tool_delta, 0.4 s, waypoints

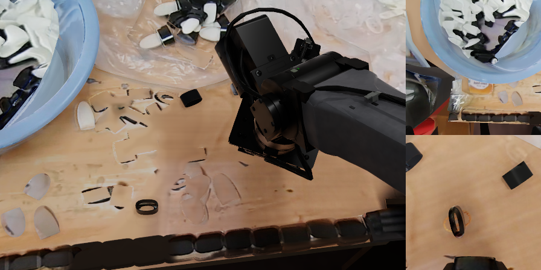R 120 632 317, 12 93 34, 94 0 -34, 31. L -307 389 239, -7 90 44, 99 1 14, 92. Camera 699, 4 89 45, 100 -4 0

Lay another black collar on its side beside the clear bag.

R486597490509430452488 L500500500
